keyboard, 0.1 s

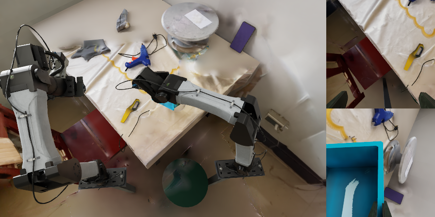R -18 630 480, 3 57 82, 0 -82 57, 7. L -353 555 376, -4 88 48, 100 1 6, 92. Camera 870, -2 88 47, 100 2 0

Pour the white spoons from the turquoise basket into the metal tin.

R> d1 f8 s3 k2 j4 x7
